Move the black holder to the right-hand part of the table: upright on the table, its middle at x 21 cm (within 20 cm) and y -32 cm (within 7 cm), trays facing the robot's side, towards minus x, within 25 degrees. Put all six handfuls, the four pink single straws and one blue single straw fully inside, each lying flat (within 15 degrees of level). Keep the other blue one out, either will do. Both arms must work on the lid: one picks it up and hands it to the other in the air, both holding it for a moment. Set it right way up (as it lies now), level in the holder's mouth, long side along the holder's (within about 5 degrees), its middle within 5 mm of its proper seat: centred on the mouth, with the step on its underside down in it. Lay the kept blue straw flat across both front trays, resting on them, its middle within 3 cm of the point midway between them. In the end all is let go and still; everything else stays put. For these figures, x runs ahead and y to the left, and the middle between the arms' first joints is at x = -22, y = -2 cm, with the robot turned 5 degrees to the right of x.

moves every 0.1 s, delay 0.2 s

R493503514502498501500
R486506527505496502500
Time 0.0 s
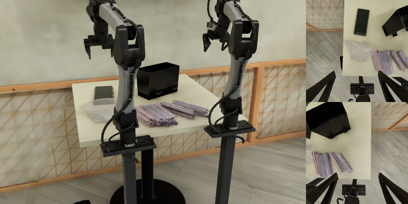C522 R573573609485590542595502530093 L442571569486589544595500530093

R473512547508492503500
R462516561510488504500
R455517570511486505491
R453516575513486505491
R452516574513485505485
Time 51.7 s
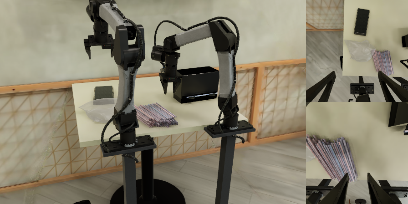C522 R515625582497600506591501540043 L442571569486589544595500531093

R492523494499495499500
R495513498
R496509499
R497508498
R498507498
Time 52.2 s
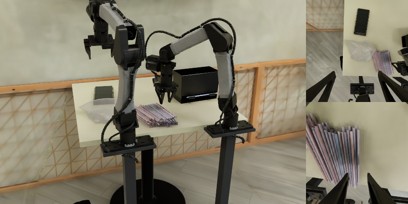C522 R513631580496600505589501546043 L442571569486589544595500531093

R499507497
R499508497498499498500
R499507497
R499505498
R499502498
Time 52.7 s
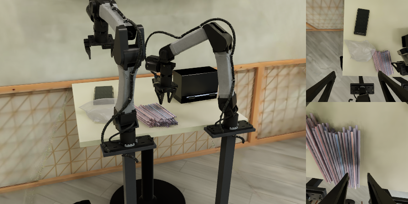C522 R513632580497600505588500547043 L442571569486589544595500531093

hold
hold
hold
hold
hold
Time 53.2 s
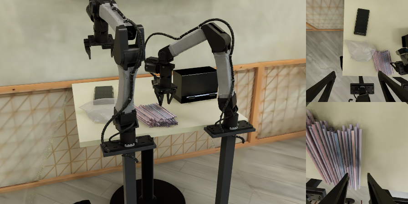C522 R512633579497600504588501547043 L442571569486589544595500531093

R499505501
R498511501
R498517501
R499522500500500500500
R500524501
R500523501
R501521502
R502520502
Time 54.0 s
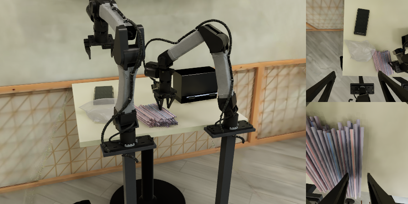C522 R512640579498600504588500547043 L442571569486589544595500531093

R504515502
R503508503
R501502504
R501501503
R503501502
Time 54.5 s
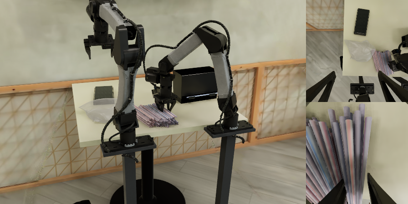C522 R513645579497600504588501548043 L442571569486589544595500531093

R503501502
R503501502500501499460
R502500501500501499460
R502499501500501499472
R502499501500501499472
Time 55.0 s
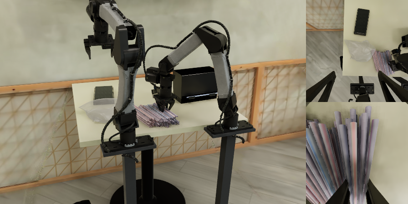C522 R513645579496600504588501548029 L442571569486589544595500531093

R502500501500501499472
R506491501499500498490
R510481500499500497490
R515465500498502496490
R516450500498505497490
R513433504500511500490
R514424505501517501490
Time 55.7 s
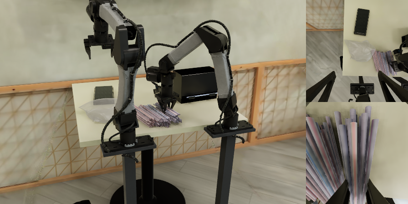C522 R517640579502600501589498546029 L442571569486589544595500531093

R515420508502526502490
R518419510502532502490
R519426516501536502490
R520434521501537503490
R525448531502540505490
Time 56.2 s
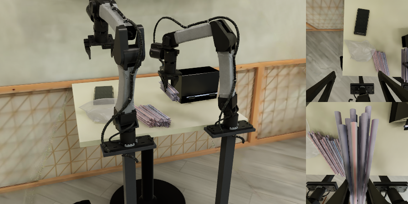C522 R518611586496600505598503518029 L442571569486589544595500531093

R528460539502542506490
R534474550503544507490
R535482558504545508490
R539491562504546508490
R540495565503546508490
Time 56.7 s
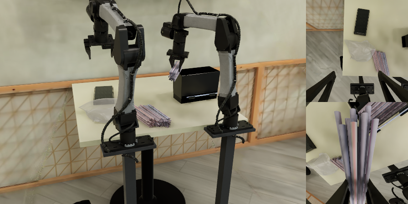C522 R530596604492599513593512465029 L442571569486589544595500531093

R541496565504546508490
R540495566505546508490
R535496563505541508490
R532497562505537507490
R522502555505526505490
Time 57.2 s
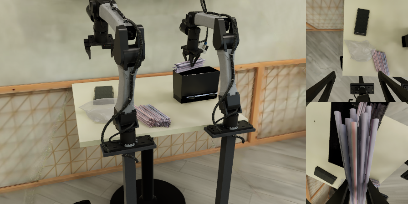C522 R550597629496598518555517418029 L442571569486589544595500531093

R514506547504516504490
R504506530503507502490
R498503520503502501490
R495498511503500501490
R496494508504500501490
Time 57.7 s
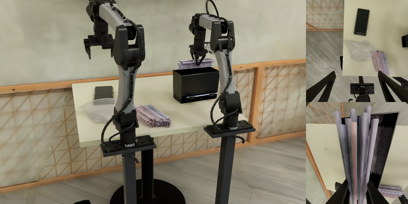C522 R558601645498598520534519408029 L442571569486589544595500531093

R496494507504500501490
R496494506503500501490
R496494506503500501490
R496495506503500501490
R497496504
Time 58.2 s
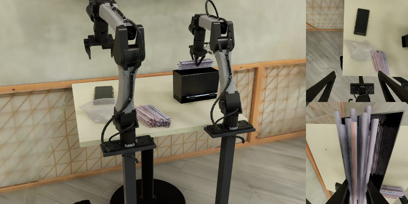C522 R558600646497598521534520408029 L442571569486589544595500531093

R497499502
R497499502
R498500502
R498500501
hold
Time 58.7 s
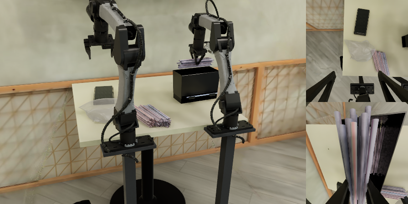C522 R558599647497597523534522409029 L442571569486589544595500531093

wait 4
R500501502501500500490
R500503504503499501490
R500509506503499501490
R500516505503500501490
R500520504
R500523505503500501490
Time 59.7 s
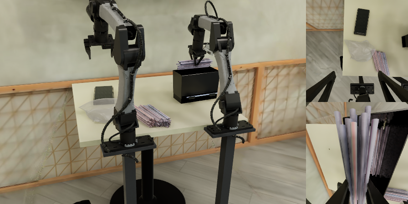C522 R557603649497597523534523409029 L442571569486589544595500531093

R499522506503500501490
R498521508504500501490
R498522508503500501490
R498524506
R499522504
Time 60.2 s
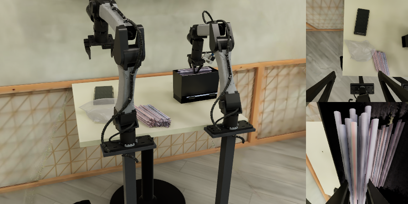C522 R557616650497597522534522409029 L442571569486589544595500531093

R499523502500500500490
R500516499
R500508499
R501505497
R501505497
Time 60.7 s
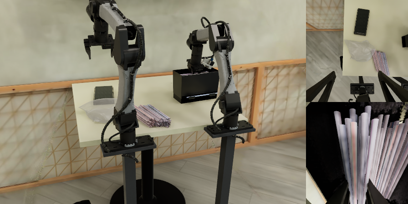C522 R556622651497597524534524409029 L442571569486589544595500531093

R501504497
R501504497
R501504497
R501504497
R501503497
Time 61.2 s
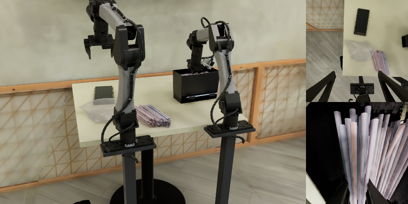C522 R556622651497597524534523409029 L442571569486589544595500531093

R500501498
hold
hold
hold
hold
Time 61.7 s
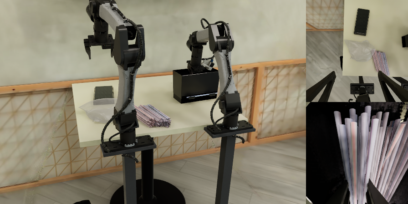C522 R556623651497597523534523409029 L442571569486589544595500531093

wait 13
R501499500500500500514
R501499500500500500510
R501498500500500500509
R501501499
R501501499
R501501499
R503492494498500499500
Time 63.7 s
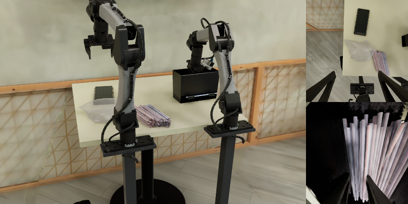C522 R556622651496597524534524409036 L442571569486589544595500531093

R504483490496500499500
R504465484496498499500
R504450481496497499500
R499445476499493499500
R495445470501488499500
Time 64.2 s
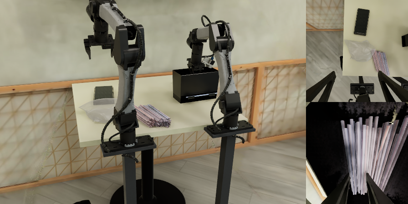C522 R557616648498598519534519408038 L442571569486589544595500531093

R481459457501478497507
R468471450502470496507
R458485441501463495500
R456496435499461494500
R457500435499461493500
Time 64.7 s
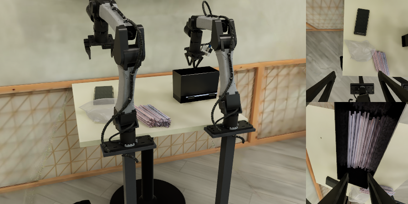C522 R548601631495598520558519421044 L442571569486589544595500531093

R458501437499461494500
R457500439500461494500
R456500441501461495500
R454509445501460496500
R453518448501458496500
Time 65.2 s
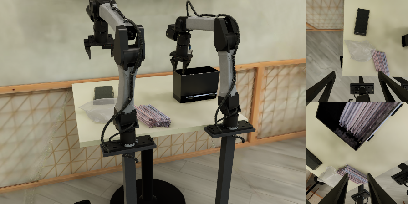C522 R527601603493599513591512461044 L442571569486589544595500531093

R455532455501456496500
R455541460502454498500
R460554466502454498500
R462564469501455497500
R470563477500464497500
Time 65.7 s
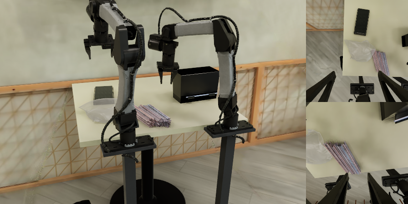C522 R512612581494600507598504518044 L442571569486589544595500531093

R475558483500473499500
R485539493500485501500
R491523499501494502500
R492511502501498502500
R493507502
